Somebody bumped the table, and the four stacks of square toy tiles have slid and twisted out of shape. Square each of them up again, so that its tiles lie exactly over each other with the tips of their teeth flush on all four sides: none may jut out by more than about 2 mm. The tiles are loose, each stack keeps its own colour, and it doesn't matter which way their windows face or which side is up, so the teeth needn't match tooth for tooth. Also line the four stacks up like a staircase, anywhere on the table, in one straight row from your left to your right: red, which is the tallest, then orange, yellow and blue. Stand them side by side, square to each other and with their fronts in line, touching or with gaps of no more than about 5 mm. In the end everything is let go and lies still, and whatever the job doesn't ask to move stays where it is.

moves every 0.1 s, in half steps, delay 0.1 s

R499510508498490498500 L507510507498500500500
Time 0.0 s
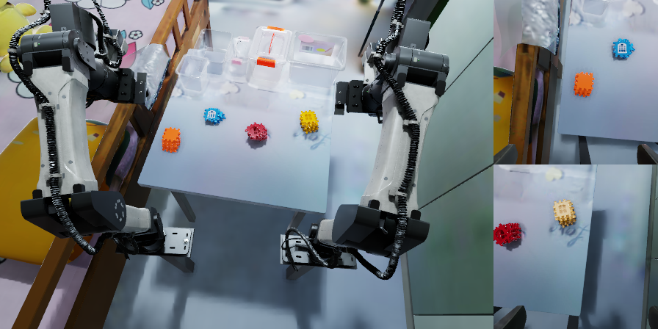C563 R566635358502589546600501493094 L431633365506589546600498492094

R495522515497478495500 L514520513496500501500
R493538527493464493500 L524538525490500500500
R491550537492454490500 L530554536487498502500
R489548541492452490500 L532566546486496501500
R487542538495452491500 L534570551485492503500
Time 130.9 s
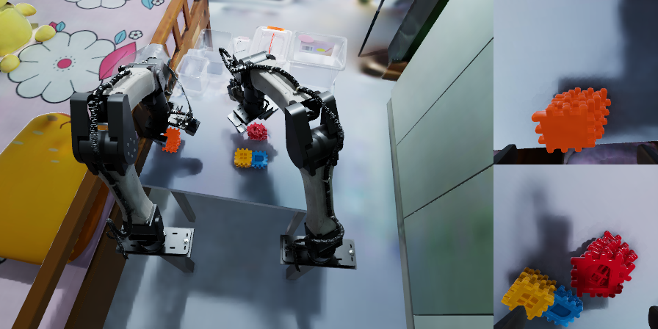C563 R506688382498600502580500560094 L439694378500600500473499404094

R506532511494504499500
R504534511494502499500
R503532507494502499500
R503530507494502499500
R503526507
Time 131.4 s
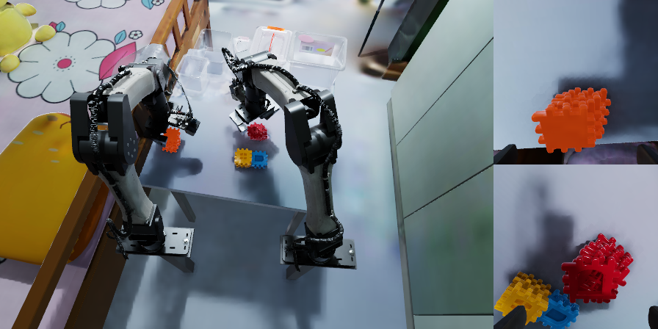C563 R507690383499600502581500559094 L439694378500600500473499404094

R503526507
R503526505
R504526503
R504522503
R501514504
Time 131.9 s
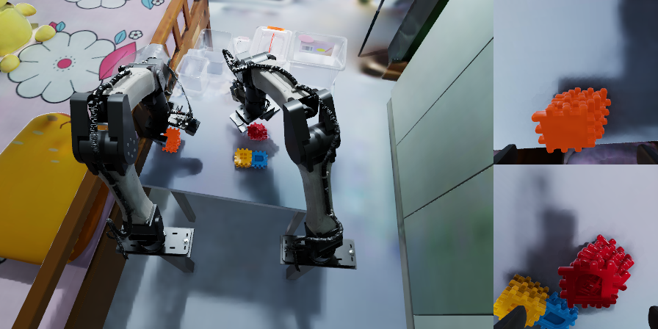C563 R508693383500600499581500558094 L439694378500600500473499404094

R499506504
R497502504
R495500503
R495502503
R497502504
R497500504
R498502502
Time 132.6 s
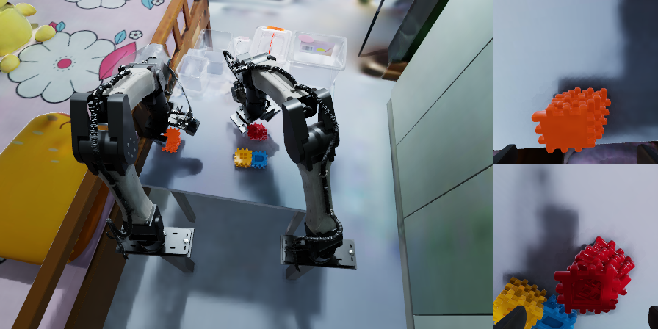C563 R508693384500600500581500558094 L439694378500600500473499404094

hold
hold
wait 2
R500508498500500500480
R500512498500500500480
R502516498500500500490
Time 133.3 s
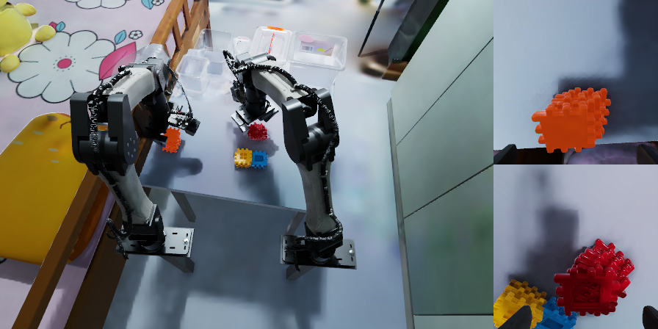C563 R507693384499600501581500558075 L439694378500600500473499404094

R503520494
R505522493
R505522495
R505520495
R505518495
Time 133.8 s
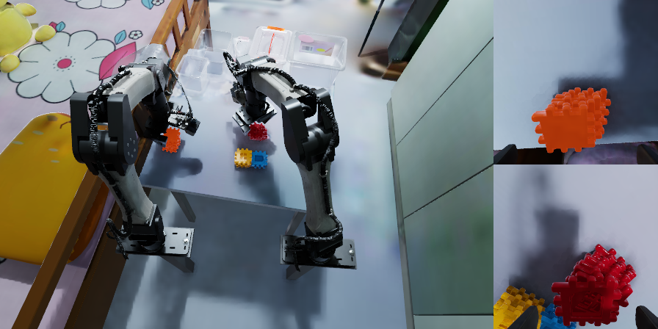C563 R507696385499600501581500558075 L439694378500600500473499404094

R505516493
R505514493
R505512493
R505512493
R506510491
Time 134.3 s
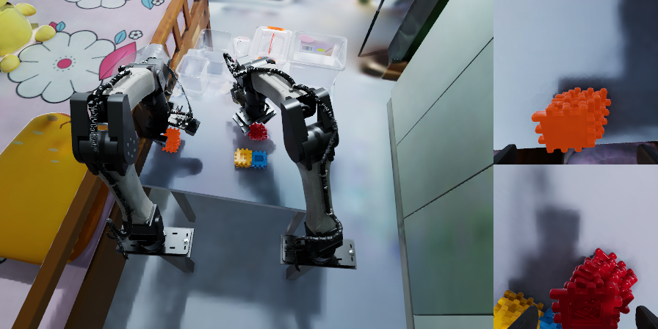C563 R507697385499600502581500558075 L439694378500600500473499404094

R506510491
R505508493
R505504497
hold
hold
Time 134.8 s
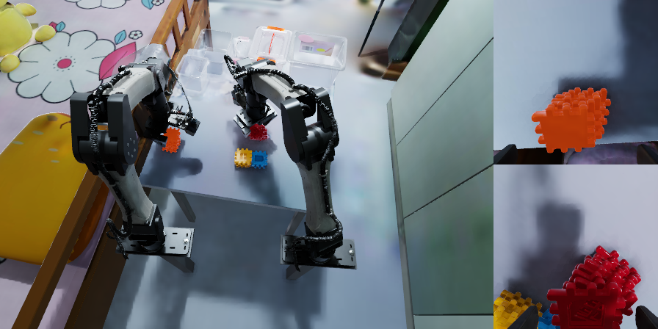C563 R508698384499600500582500558075 L439694378500600500473499404094

hold
hold
R500500500500500500495
R500500500500502500495
R500500500500500500494
R500500500500498500494
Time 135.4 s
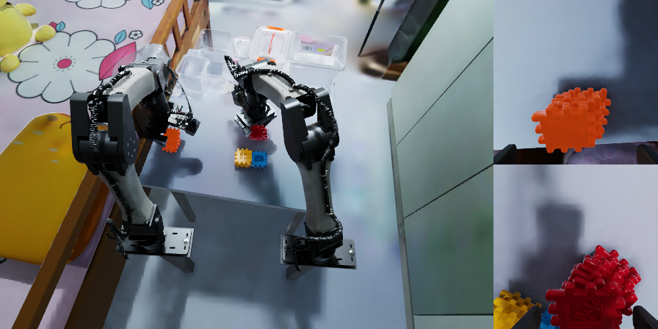C563 R508698384499600500582500558069 L439694378500600500473499404094

R500500500500498500494
R500500500500500500494
R500500500500500500494
R500498500500500500494
R500500500500500500494
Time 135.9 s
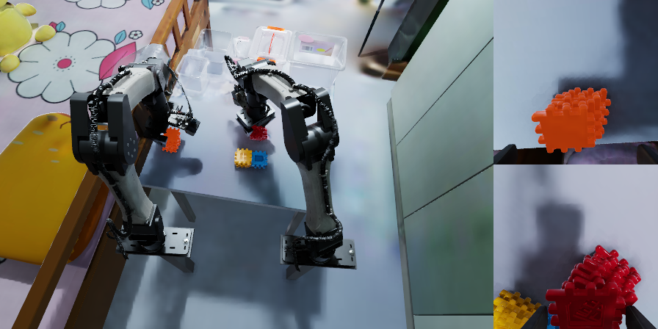C563 R508698384499600500582500558058 L439694378500600500473499404094

R500500500500500500494
R500500500500500500494
R500500500500500500494
R500500500500500500495
hold
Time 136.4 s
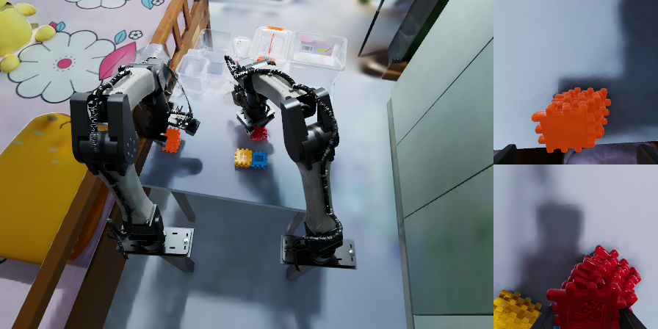C563 R508698384499600500582500558049 L439694378500600500473499404094

hold
R500496500
R500494500
R506492501
R511490504
R511490504
R510490502500532498500
R504490501500564498500
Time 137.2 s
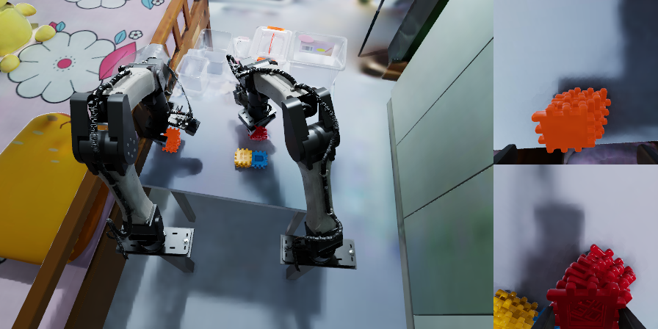C563 R510698385499600500585501553049 L439694378500600500473499404094

R500490498500590500500
R500490498500606500500
R500492498500582500500
R500494498500554498500
R500494498500528498500
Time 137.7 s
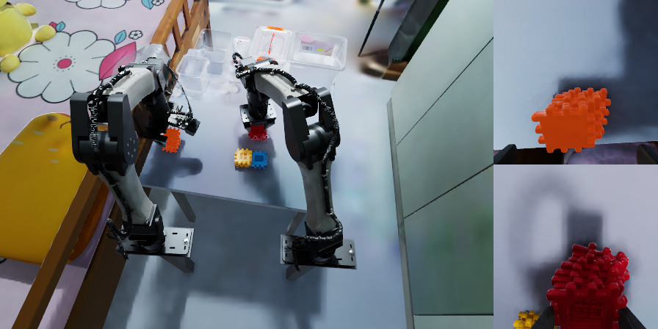C563 R510698385499600500599501513049 L439694378500600500473499404094

R500494498500516498500
R500494498500510498500
R500494498500508498500
R500494498
R500494498
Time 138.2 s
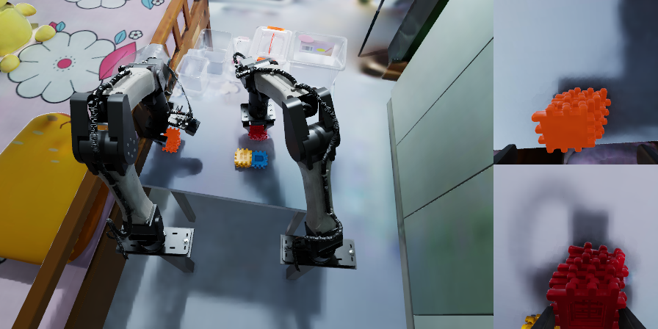C563 R510698385499600500600501506049 L439694378500600500473499404094

R500494498
R500494498
R500494498
R502494498
R502494500
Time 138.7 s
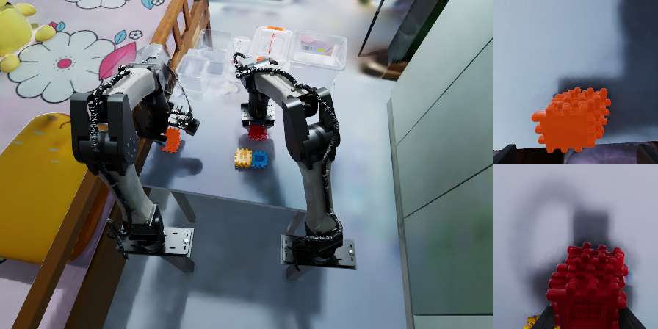C563 R510698385500600500600500505049 L439694378500600500473499404094

R502494500
R500494500
R500494502
R499494504
R499496504
R499496504
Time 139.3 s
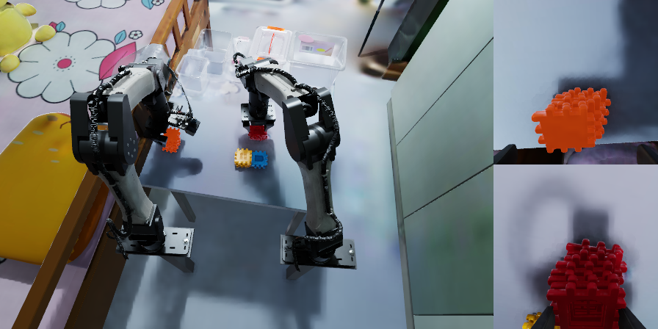C563 R510697384500600499600500505049 L439694378500600500473499404094

R499498504
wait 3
R500502500500500500504 L500508500
R500506498 L500516502
R500506498500502500540 L499524504500498500500
R500506498500504500540 L499532506
R500506498500502500524 L498538510
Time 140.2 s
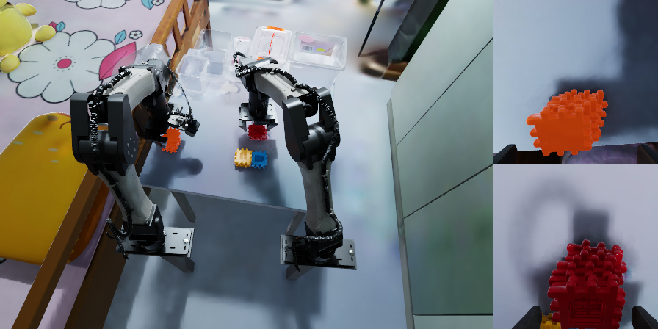C563 R510697384500600500600500505089 L439695377500600498473498404094

R500506498500500500505 L498542514
R502518500500506500500 L498546514
R504530503500510500500 L497548516
R504532503500510500500 L498542514
R504538503500510500500 L498540514500496500500
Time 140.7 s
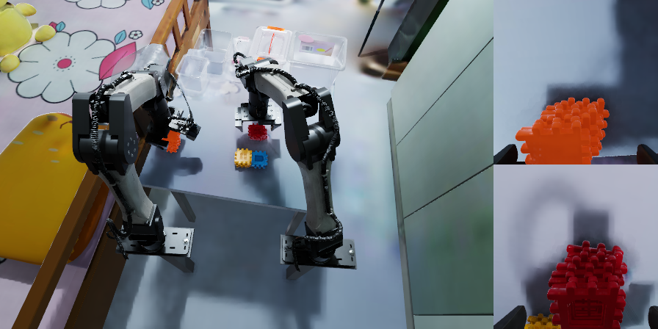C563 R510698384500600500600500503094 L439699376500600499473499404094

R501540504500510500500 L498538514
R503544505500510500500 L498538512
R503540505498508500500 L499536508
R503544505498508500500 L499534508
R505544505498510500500 L498534510
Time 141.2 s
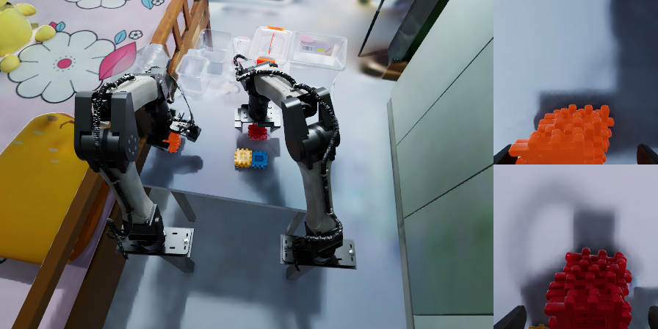C563 R509700385499600501600501499094 L439701377500600499473499404094

R506544503496508499500 L498534510
R508542501496508499500 L499534508
R508542501496506499500 L499534508
R508538499496506499500 L499530508
R506534499 L499528508
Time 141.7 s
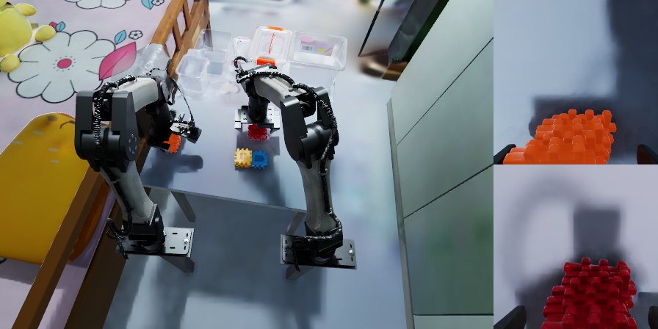C563 R509703386499600502600501497094 L439703377500600499473499404094

R507532497 L499526508
R507532497 L497526508
R507530497 L499526508
R507530497 L497522506
R507526497 L499512504
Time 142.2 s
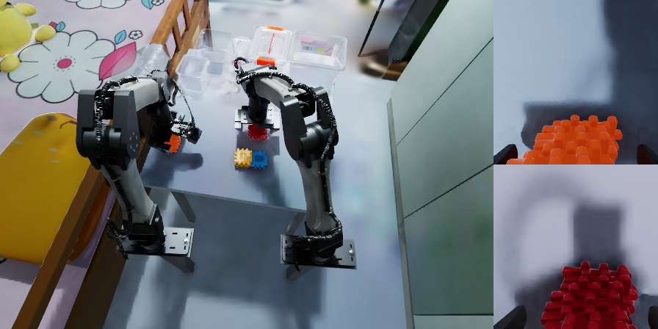C563 R510705386499600501600501496094 L439706377500600498474498403094

R504516499 L499502504
R500506500
hold
hold
hold
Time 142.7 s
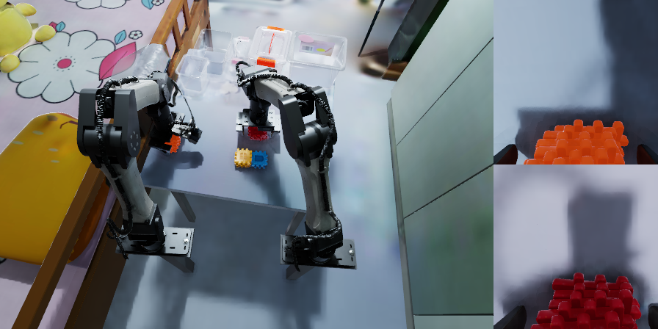C563 R510707386500600500600500495094 L439706378500600499475499403094

hold
R498498500500500500461 L500502498500502500461
R500500502500502500461 L500502498500502500461
R500500502500500500480 L500502498500502500480
hold
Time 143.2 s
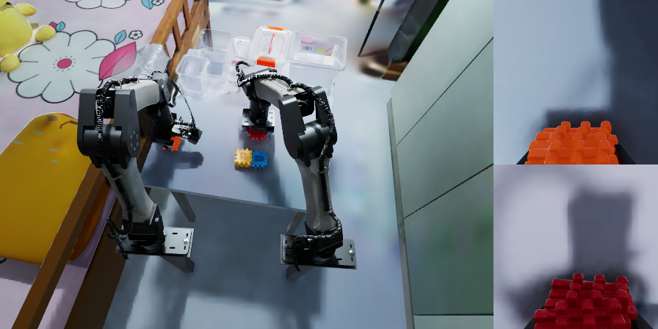C563 R510707386500600500600500494056 L439707378500600499475499403056

hold
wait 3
R500498502500456500500 L500500500500474500500
R500498502500414500500 L500500500500448500500
R500498502500422500500 L500500500500424500500
R500498502500446500500 L500500500500412500500
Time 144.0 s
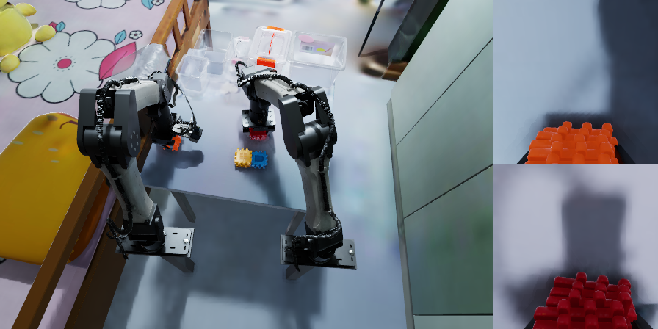C563 R510707386500600500598500518056 L439707378500600499491499400056

R500498502500510500500 L500500500500432500500
R500498502500562500500 L500500500500456500500
R500498502500602500500 L500500500500516500500
R500498502500624500500 L500500500500566500500
R500498502500596500500 L500500500500604500500
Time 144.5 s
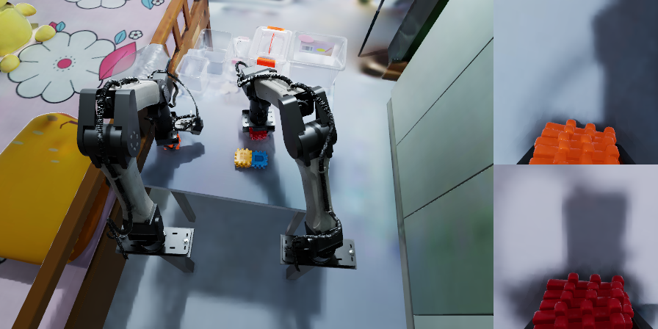C563 R511707386500600500599500483056 L439707377500600499500499400056

R500498502500562500500 L500500500500626500500
R500498502500534500535 L500500500500598500500
R500498502500520500535 L500500500500564500500
R500496502500468500518 L500500500500536500527
R500496502500420500500 L500500500500522500527
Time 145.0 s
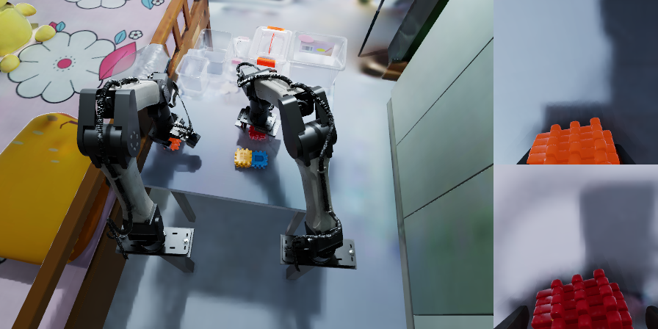C563 R511707386500600500594500465090 L439707378500600499457499410068

R500496502500378500500 L500500500500470500514
R500496502500356500500 L500500500500420500500
R500496502500346500500 L500500500500380500500
R500496502500340500500 L500500500500356500500
R500496502500338500500 L500500500500346500500
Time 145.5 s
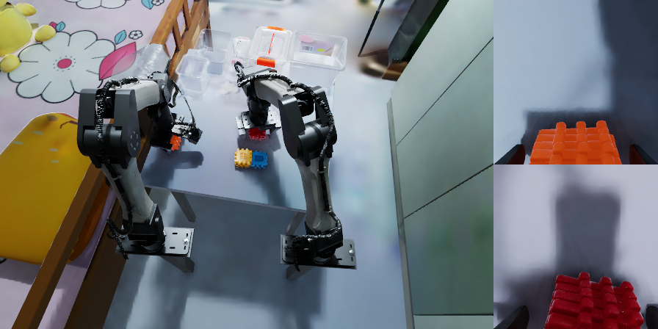C563 R510707386500600499592501538090 L439707378500600499492499400082

R500496502500336500500 L500500500500340500500
R500496502500334500500 L500500500500336500500
R500496502500334500500 L500500500500334500500
R500496502502378500500 L500500500500334500500
R500496502502420500500 L500500500500334500500
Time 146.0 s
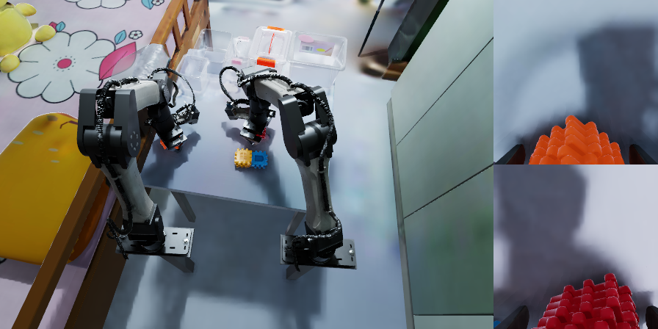C563 R511707386500600499524501597090 L439707378500600499580500440082

R500496502502454500500 L500500500500376500500
R500496502502472500500 L500500500500418500500
R500496502502484500462 L500500500500454500500
R500496502502490500462 L500500500500472500500
R500496502502492500480 L500500500500482500471
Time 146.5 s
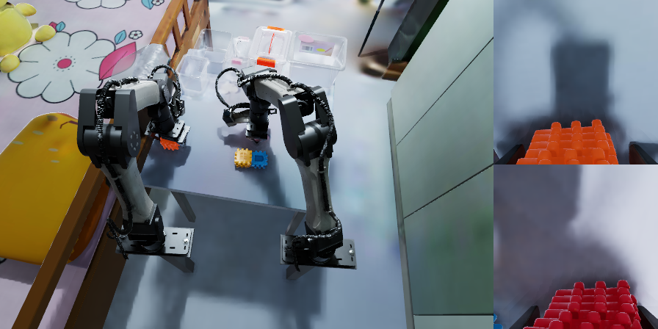C563 R511707386500600499511501599053 L439707377500600499597500474075

R500498500500494500500 L500500500500488500471
L500500500500490500484
L500500500500492500500
hold
hold
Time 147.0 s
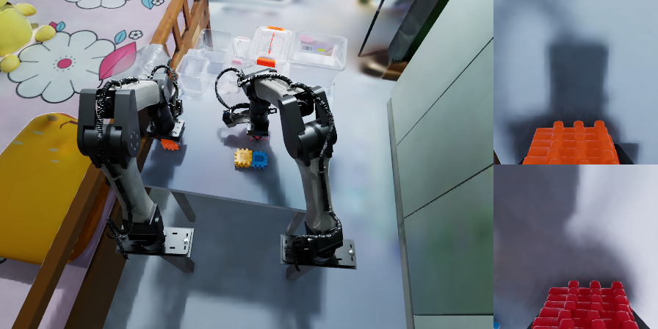C563 R511707386500600499509501600053 L439707377500600499598500480053

R500498500500466500500 L500500500500466500500
R500498500500430500500 L500498500500432500500
R500498500500438500500 L500498500500438500500
R500498500500458500500 L500498500500458500500
R500498500500508500500 L500500500500508500500
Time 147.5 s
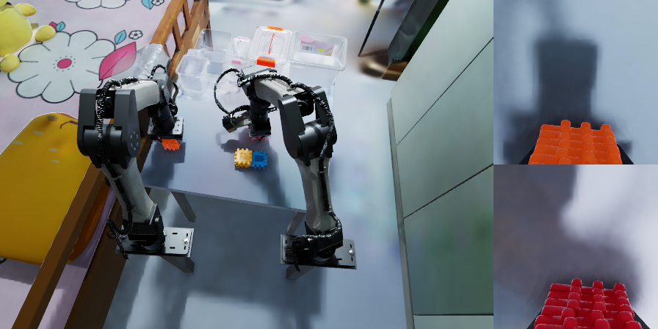C563 R511707386500600499483501599053 L439707377500600499600500506053

R500498500500548500500 L500500500500548500500
R500498500500578500500 L500500500500580500500
R500498500500594500500 L500498500500598500500
R500498500500574500500 L500498500500578500500
R500498500500550500500 L500500500500552500500
